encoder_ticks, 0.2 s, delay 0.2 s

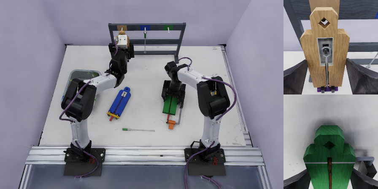R joints 22 114 79 -54 1 35, 304 -155 18, 0 0 -100, -23 -97 0, 72. L joints -26 112 72 41 -28 0, 544 120 204, 100 3 -2, 3 -100 0, 72. Camera -148 8 966, 46 1 -89, 0 -100 -1
2300,3350,2944,1439,2054,2446,72,1752,3327,2865,2515,1727,2051,72

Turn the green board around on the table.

2301,3321,2981,1379,2056,2447,31,1756,3339,2879,2513,1731,2050,32
